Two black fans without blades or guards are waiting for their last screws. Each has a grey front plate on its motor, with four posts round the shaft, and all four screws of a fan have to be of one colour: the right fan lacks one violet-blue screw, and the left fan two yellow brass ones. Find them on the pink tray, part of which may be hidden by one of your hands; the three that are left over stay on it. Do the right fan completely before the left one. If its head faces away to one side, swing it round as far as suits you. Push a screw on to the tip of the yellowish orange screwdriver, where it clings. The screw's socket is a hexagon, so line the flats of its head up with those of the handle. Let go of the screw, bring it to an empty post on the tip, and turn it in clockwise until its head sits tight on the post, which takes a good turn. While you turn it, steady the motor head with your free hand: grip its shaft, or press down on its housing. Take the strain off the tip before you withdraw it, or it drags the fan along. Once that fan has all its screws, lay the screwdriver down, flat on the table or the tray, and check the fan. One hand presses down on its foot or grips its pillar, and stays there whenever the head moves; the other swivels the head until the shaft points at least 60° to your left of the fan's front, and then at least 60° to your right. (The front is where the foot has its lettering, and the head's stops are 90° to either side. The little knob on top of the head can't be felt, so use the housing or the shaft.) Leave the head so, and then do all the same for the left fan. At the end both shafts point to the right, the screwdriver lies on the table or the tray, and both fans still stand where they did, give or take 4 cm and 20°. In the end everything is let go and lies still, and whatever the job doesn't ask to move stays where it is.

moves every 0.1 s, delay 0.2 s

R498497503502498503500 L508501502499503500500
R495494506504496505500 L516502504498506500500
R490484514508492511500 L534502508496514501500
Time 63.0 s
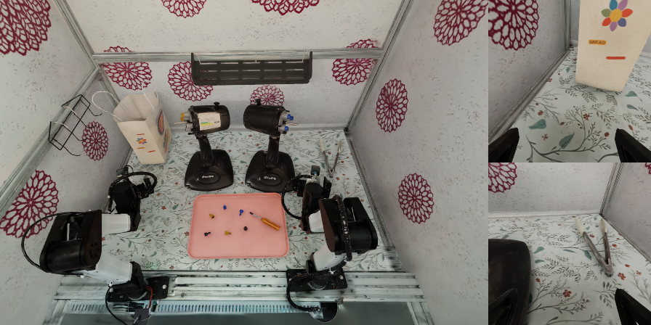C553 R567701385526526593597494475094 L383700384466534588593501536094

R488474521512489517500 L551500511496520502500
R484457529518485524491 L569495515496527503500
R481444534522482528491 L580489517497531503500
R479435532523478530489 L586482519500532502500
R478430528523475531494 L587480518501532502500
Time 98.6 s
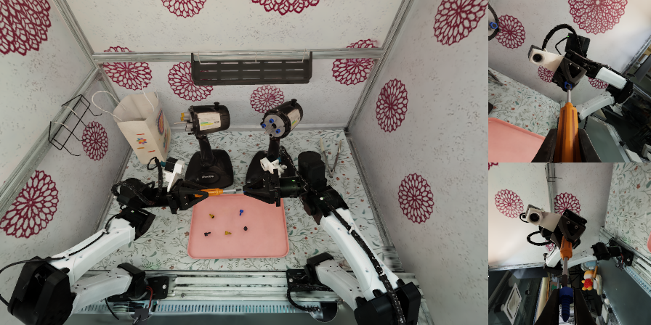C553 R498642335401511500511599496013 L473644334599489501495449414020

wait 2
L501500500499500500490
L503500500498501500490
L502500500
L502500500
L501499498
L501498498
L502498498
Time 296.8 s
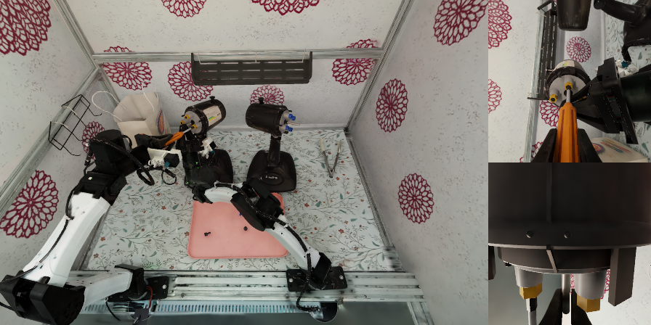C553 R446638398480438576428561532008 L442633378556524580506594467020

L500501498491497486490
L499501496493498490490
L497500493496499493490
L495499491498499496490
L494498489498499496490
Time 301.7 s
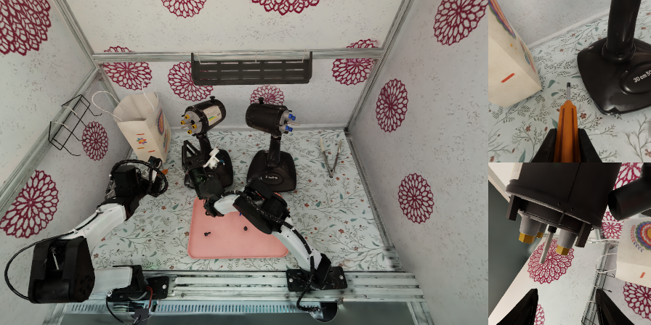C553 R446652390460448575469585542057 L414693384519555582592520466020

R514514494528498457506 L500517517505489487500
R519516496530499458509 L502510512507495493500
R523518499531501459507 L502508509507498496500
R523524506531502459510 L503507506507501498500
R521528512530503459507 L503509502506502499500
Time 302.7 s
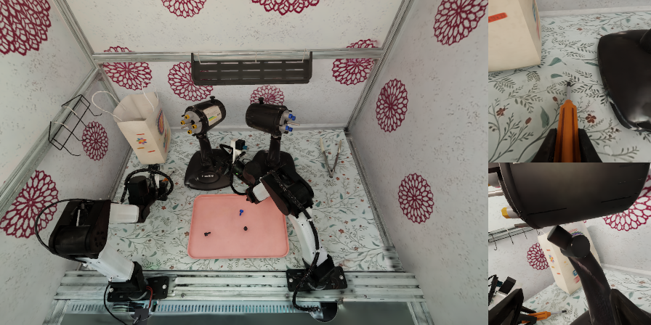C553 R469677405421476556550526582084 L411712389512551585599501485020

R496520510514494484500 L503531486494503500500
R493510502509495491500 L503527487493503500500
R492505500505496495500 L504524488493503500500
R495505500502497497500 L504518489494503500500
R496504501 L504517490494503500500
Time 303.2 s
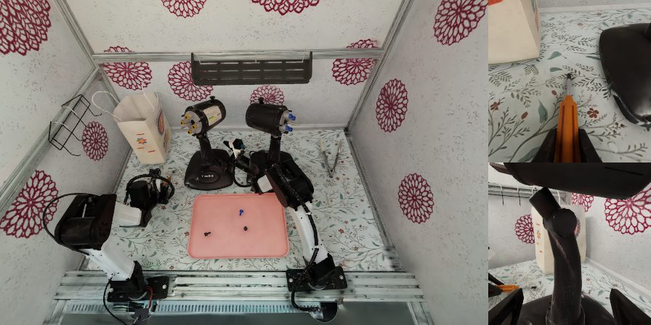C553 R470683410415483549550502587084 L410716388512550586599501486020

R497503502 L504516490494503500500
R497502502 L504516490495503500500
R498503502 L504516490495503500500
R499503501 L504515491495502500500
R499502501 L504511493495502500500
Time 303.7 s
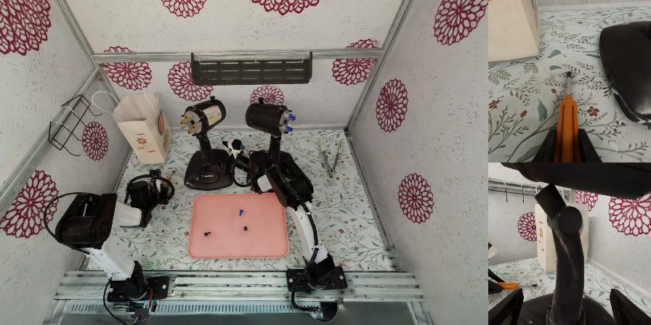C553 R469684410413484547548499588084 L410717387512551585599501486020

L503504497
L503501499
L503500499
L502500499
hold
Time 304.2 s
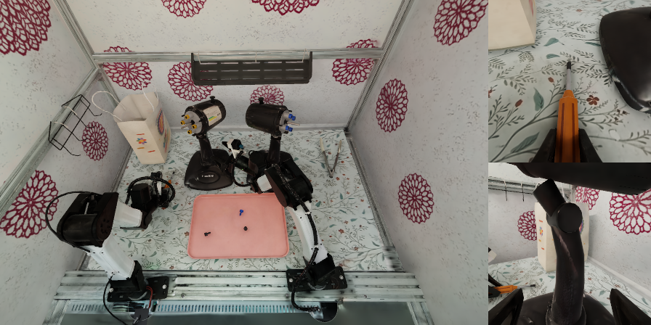C553 R469684410413484547547500588084 L411721385512554583599501485020

L503500499499501499518
L505500499499502499518
R496500501 L502492498500501499511
R493502502 L496489495499498501500
R489503505500500500506 L497468497503498500500
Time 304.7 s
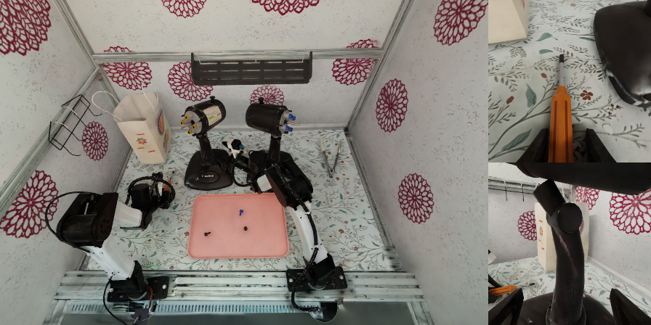C553 R469684410413484547547500588084 L412722384516556581598499481037

R486506506499499500506 L499448502509498499500
R485507508499500500506 L507422519523498496500
R484507508 L515407534534497492500
R483508507 L523400539540498488505
R483507507 L527389542545499485505
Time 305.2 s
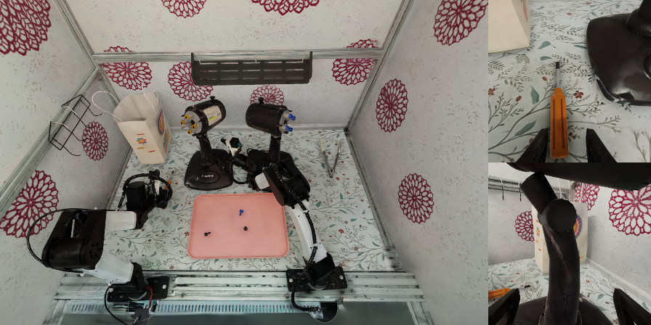C553 R466686415413484547547499588092 L415710381518554582598497480037

R482506507 L527374538550499482505
R481505508 L527364531552499479500
R479503508 L526361518552500476500
R478503508 L524359506552501474500
R479503506 L522359493552503471505
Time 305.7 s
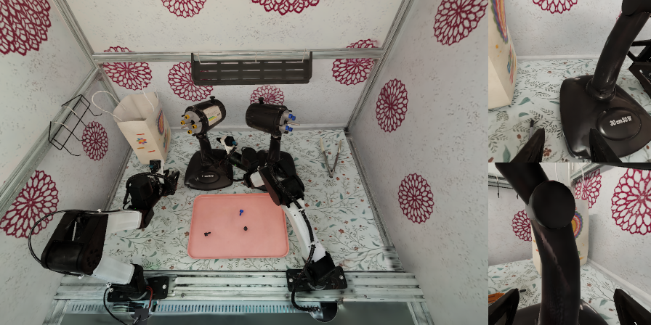C553 R461687418413483546547499588092 L427690389529524593596489473044

R481502505 L520359483551505470505
R486503503 L516370479546505471500
R491502501 L512382477541505473500
R494503500 L508403486534502477500
R495502499 L506421495528500481500
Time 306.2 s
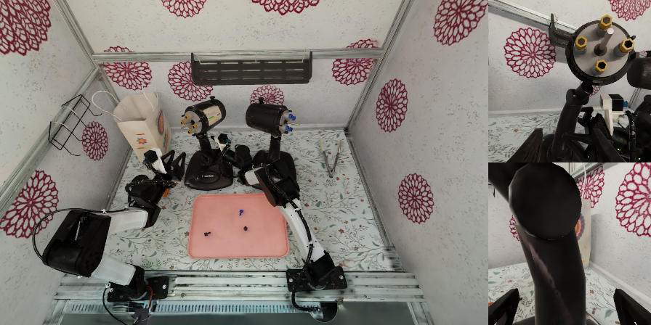C553 R455687421413483546547500588092 L440660389538482590588478458048

R495502498 L505438506522498486500
R495501498 L504450512517497489500
R496501498 L504454513516497490500
R497500499 L505455513516497491500
L503459509515497491500
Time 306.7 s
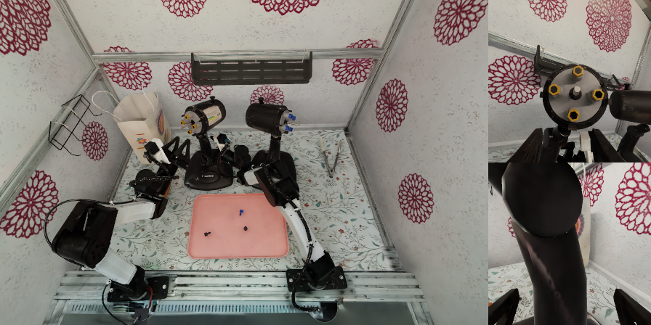C553 R454687421413484547547500588092 L446648393539465585584475451048

L499461504514497492500
L496462498514497492500
L495463496513497492500
L495465495513497492500
L494465494513497492500
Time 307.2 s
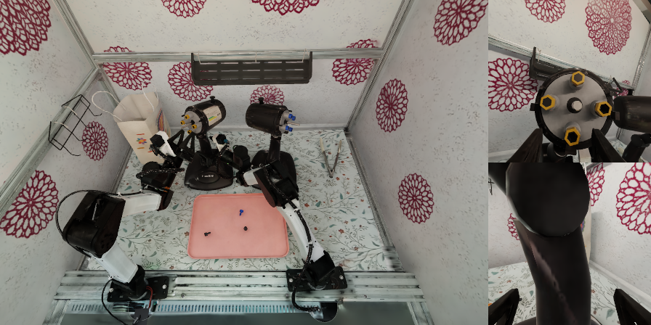C553 R453688421413484547548500588092 L450646399539463584583475451048

L494465494513497492500
L493463493513497492500
L493463493513497492500
L493463493513497492500
L494466492513497493500
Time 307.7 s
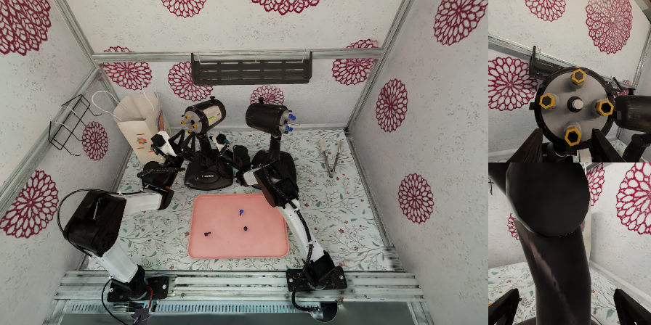C553 R453687421413484547548500588092 L450646399539463585583475451048

L494472491511498494500
L495479492509499495500
L496485493507500497500
L498489495505500498500
L499495497
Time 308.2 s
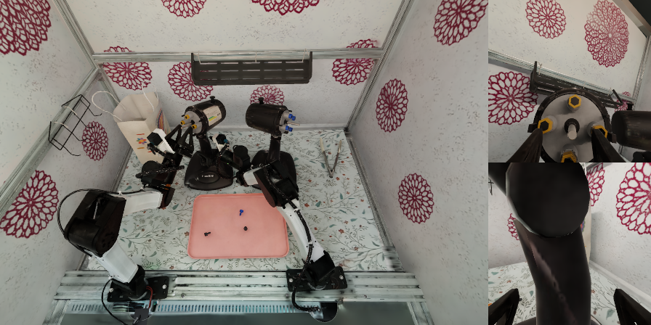C553 R453687421413484547548500588092 L448639399534455582583474451048

hold
hold
L501502501
L501503501
L501503501
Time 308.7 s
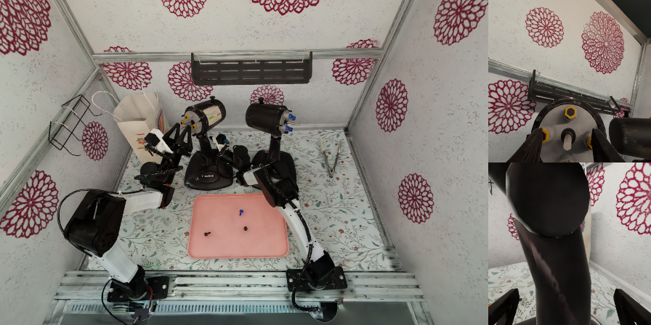C553 R453687421413484547548500588092 L448636397533450580583475450048

L501503501
L501503501
L501503501
L501503501
L501503501
R500503498500500500474 L501503501499501501474
R500506497501500500474 L502503501499501501474
R501506497501500500486 L502502500499501501486
R501505498 L502502500
R501504498501500500460 L501501500500501501478
R501503497501500501460 L501500499500501500478
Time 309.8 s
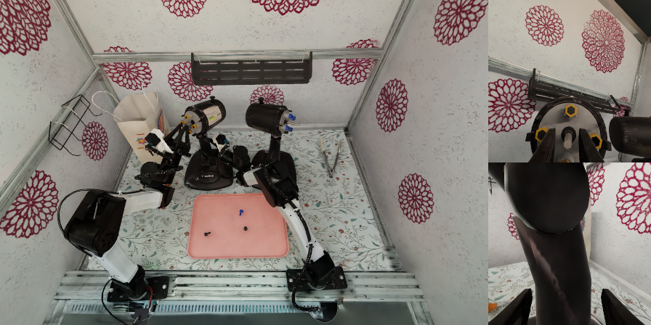C553 R453688421413485547548500588067 L448637398534452581583475450023

R502503500501501501460 L501500499500501500493
R502503499501501501460 L501500499501501500494
R502503499501501501460 L501499499501501500494
R502503499 L500500500499505499494
R502503499 L499501501497508497494
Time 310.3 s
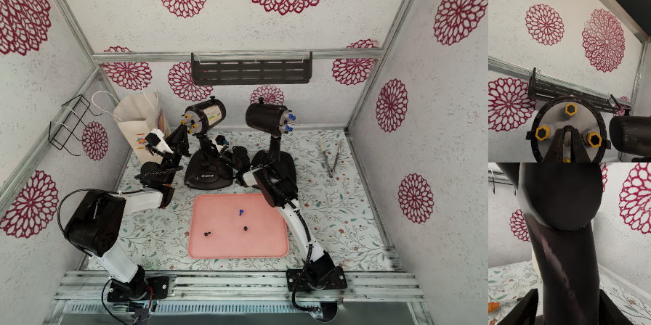C553 R453688420413484546547500588055 L448637398534452581583475450008

R502502500 L497503504492518491494
R501503499 L495505507487526486494
R500503499 L492506512480533481494
R500503499 L491508515474537479494
R500503500 L492507517472536479494
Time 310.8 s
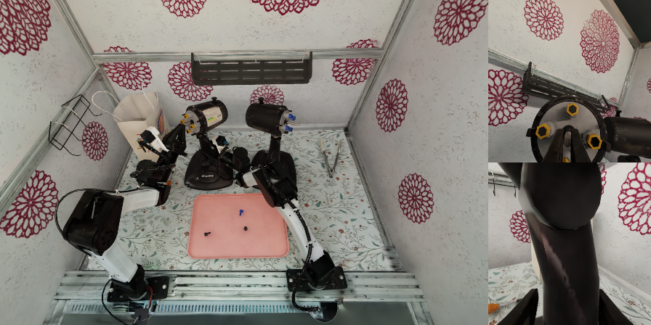C553 R453688420413483546547500588055 L446637399541453578572465441008

R500503500 L492507518471534481494
R499502499 L493504515476525485494
R499502499 L494502512481518488494
R499502499 L496501507488510492494
R499502499 L497501504493505495494
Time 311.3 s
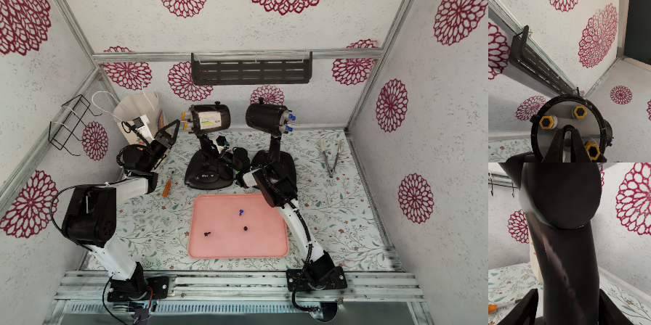C553 R453688420414482548548500588055 L441638405560463570536434434008

R499502499 L498500503495502496494
R499502499 L498500502497501497494
R499502499 L498500502497501497494
R499502499 L498500502497501497494
R499502499 L498500502498501498494
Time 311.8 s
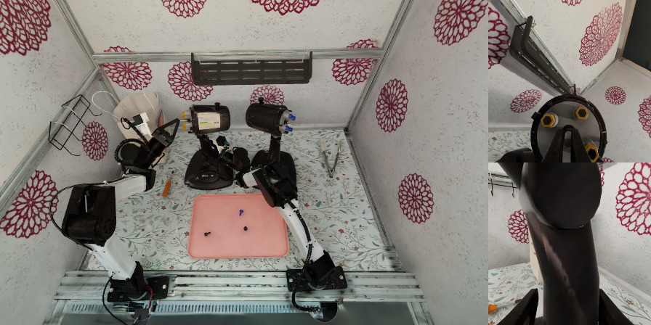C553 R453688420414482548548500588055 L441638406563465569530429437008

R499502499
R499502499
R499502500
R500502500
hold
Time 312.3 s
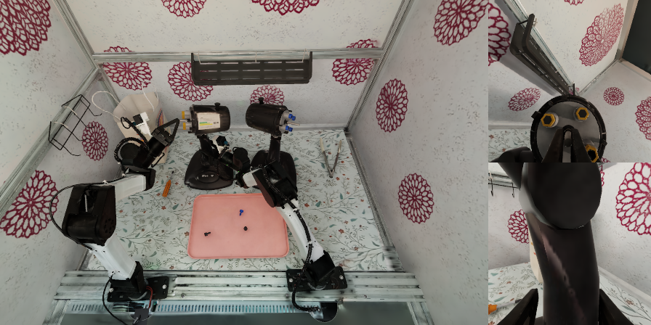C553 R453688420414482548548500588055 L441638407563465569528427438008

R499502499
R499502499 L499498499503495500494
R499502499 L499496498506491501494
R499502500 L500494492513482504494
R499502500 L499493488519473508494
R499502500 L502492483523465513494
L505493481525461518494
L509493481524459523494
L511494482523458527494
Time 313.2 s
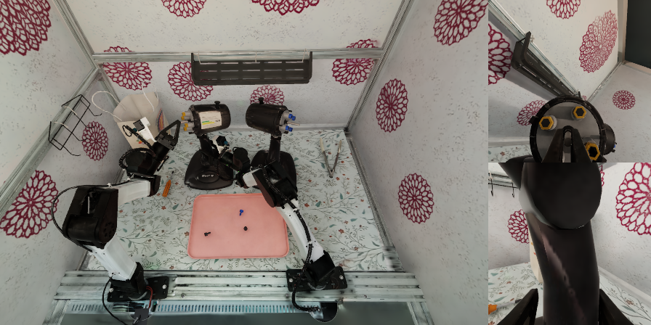C553 R453688420414482548548500588055 L442638404552458574544439434008

L513496484520457531494
L514498486518457534494
L515498488514457537494
L516499490511457539494
L517501494507457541494
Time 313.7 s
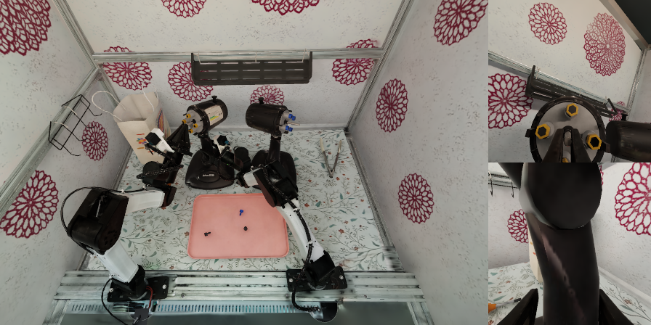C553 R454688420414482547548500588055 L451637398529450582586476455008

L519502497503457541494
L519504501500457541494
L519505504496457541494
L518505507492457540494
L517506510489456539494
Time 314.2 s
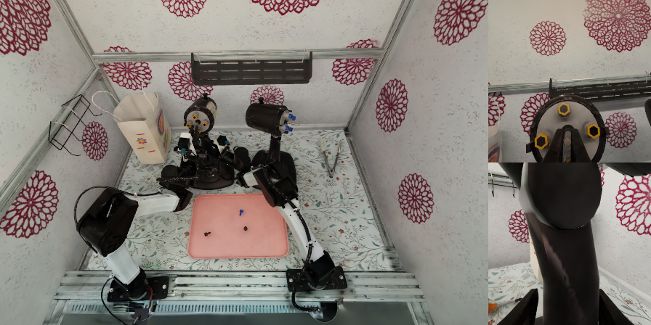C553 R454688420413482547548500588055 L459637396512453588599514494008

L516507513486456537494
L514507514483457535494
L512508516480457533494
L511508517477458531494
L508507518478461528494
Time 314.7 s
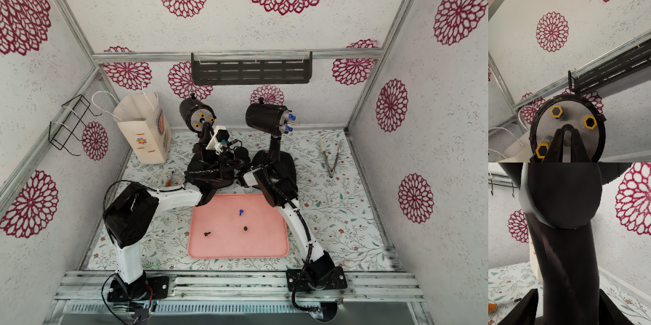C553 R454688420414483547548500588055 L469638401480463591575553539008

L507506517478464525494
L506505513482474521494
L506504509485482517494
L503503504489490513494
L503503502492494511494
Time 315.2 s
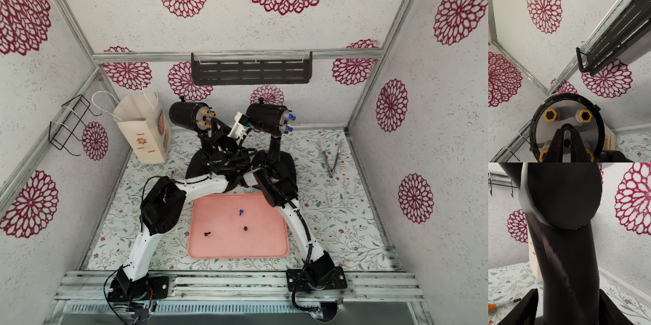C553 R454688421414483547548500588055 L472639408453472584545574550008

L502502500493497509494
L502502500494498509494
L502502499494498508494
L502502499494498508494
L502502500494498508494
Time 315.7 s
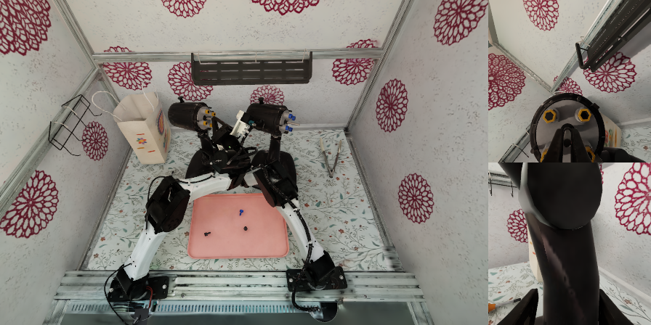C553 R454688421414483547548500588055 L473640408450473582540577550008

L501502500495498507494
L500502500496498505494
L501502500497499504494
L501502501497499503494
R502501500 L501501501498500503494
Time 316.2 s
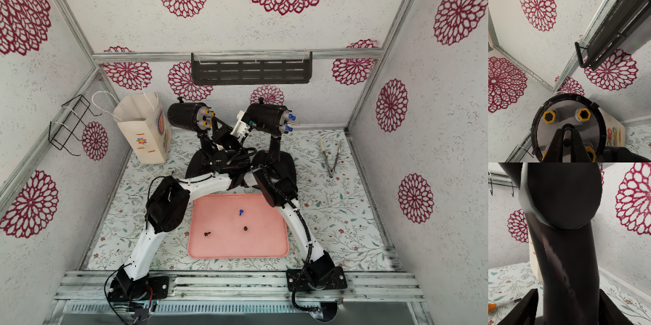C553 R453688420414483547548500588055 L472640408449474582536580548008

R502501500 L501502501498500502494
R502501500
hold
hold
hold
hold
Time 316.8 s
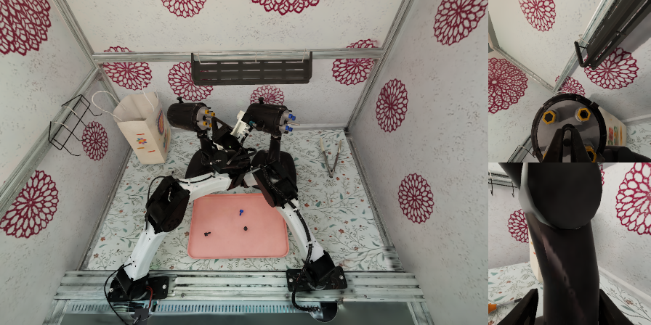C553 R453688420414483547548500588055 L472640408449474582535581548008

hold
hold
hold
L501501500500500501540
L502501500500501502540
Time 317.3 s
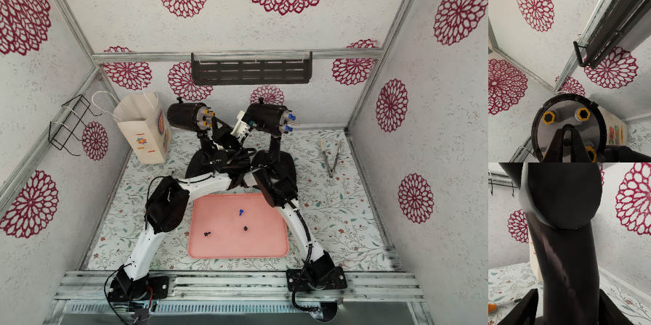C553 R454688420414483547548500588055 L472640408449474582534582547008

R501501501499500499537 L501499499502501499526
R501501501499500499537 L499492498506502493500
R501499501499500500530 L499490497508502492500
R501483502501499505500 L499490497507502492500
R501472501503499508500 L499490497507502493500
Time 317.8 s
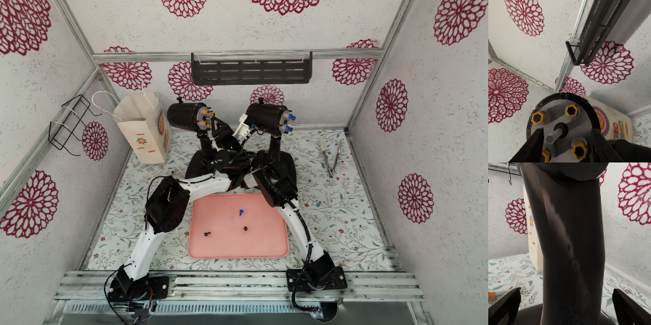C553 R454695420413489548549499587090 L473643409450476583526587541046

R501471501503499508500 L500492498505501495500
R501472501504499507500 L501494499504501497500
R507473499504499506500 L501497500
R513476496505499505500 L502502501
R523484489502500503500 L503505501
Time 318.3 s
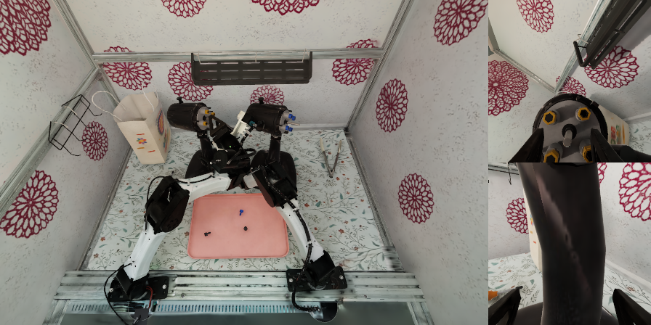C553 R454694420413488547548501588090 L472639408449474582533582547046

R536490485500501502500 L503505501
R541488487492504503500 L504506496498500501500
R540483491486506506500 L506507492
R536480489481506508500 L509509482497501500500
R534481486478506509500 L511512475496501499500
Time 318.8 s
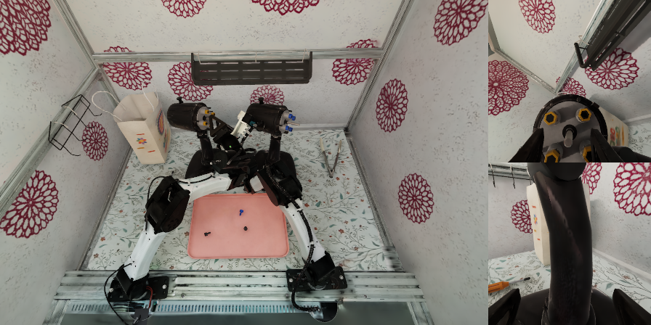C553 R463695415413489549548507587090 L473639408450473582534581547046

R537481476485503507500 L505509467494501500500
R540480468492500504500 L496500460493501499500
R536478461507499500500 L476486451493500498500
R529473458520497496500 L460470444495500494500
R514474461526496495500 L452466444498500491500
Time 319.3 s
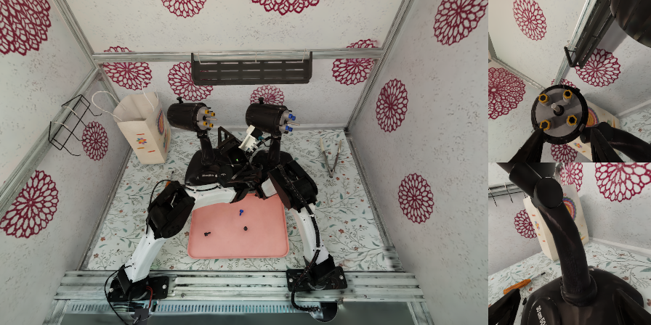C553 R476690406416494553550528582090 L480647398457476587532586540046

R504478466528497495500 L452473449498500491500
R501484477522498497500 L463487464498499493500
R501490485515500498500 L473499476497499496500
R501493490509500498500 L483503487497498497500
R501497493505500498500 L488503492497498498500
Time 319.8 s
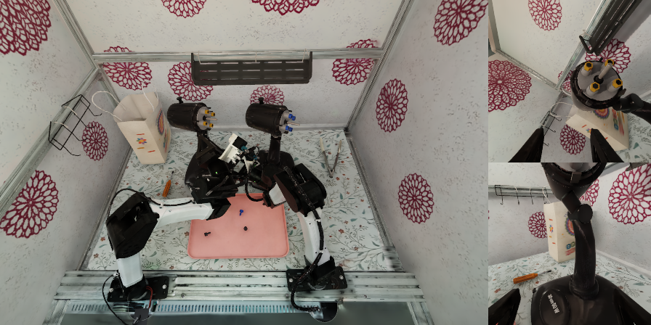C553 R481684395414485548548506588090 L467636379459480589538585537046

R501500494503500498500 L490499494498498498500
R501500494 L490498494498498498500
R501501495 L490498494498497498500
R501500496 L490498494498497498500
R500497498 L491498495498498498500
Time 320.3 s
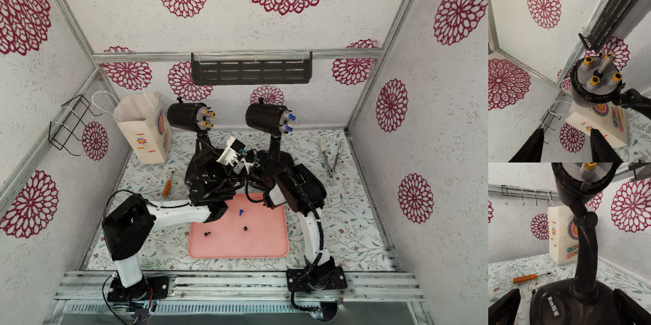C553 R481683393413484546547501588090 L466638378459481589538585536046

R500496498 L493498496
R500498499 L496499498
hold
R500502501 L502504502
R500502501 L502503502
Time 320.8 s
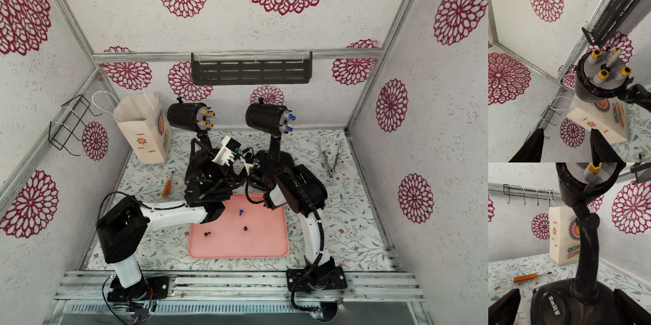C553 R481682392413483546547499588090 L463636376457483588540584536046

L502503502
L502502501
L501502501
L501502501
L501502501
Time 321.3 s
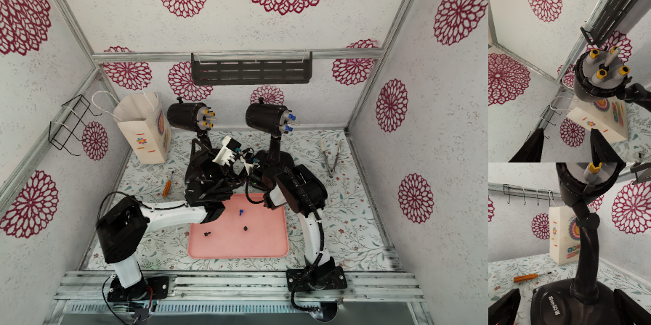C553 R481682392413483546547499588090 L463637377457483589539585535046

L501502501
hold
hold
hold
hold
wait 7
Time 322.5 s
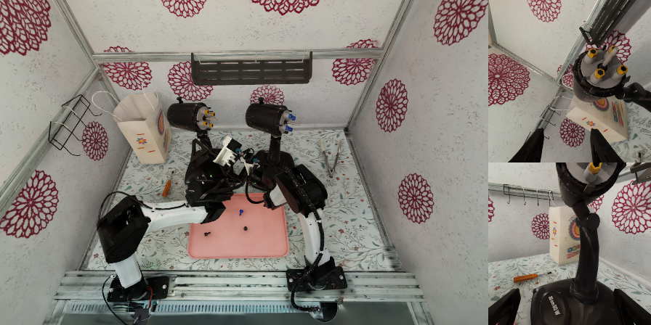C553 R481682392413483546547499588090 L463637377457483589539585535046

done
